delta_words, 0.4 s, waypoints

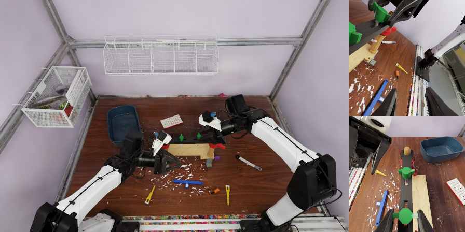R 106 653 424, -86 52 -3, -2 2 100, 29. L 6 677 321, 97 25 2, 18 -62 -77, 41. Camera 886, 0 78 63, 100 0 0

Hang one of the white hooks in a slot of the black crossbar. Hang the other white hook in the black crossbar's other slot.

R left 2 down 10 near 2 ccw 1 close 13 L right 0 tipaway 0 open 1
